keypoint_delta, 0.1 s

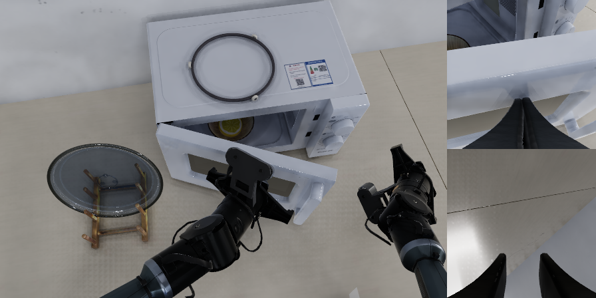R 405 716 274, 53 63 57, -42 -38 82, 25. L 73 662 243, 40 64 66, 86 -1 -51, 0. Camera 886, 0 91 42, 100 0 0

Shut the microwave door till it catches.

R499505499499503497494501504 L515500538489491516487491513
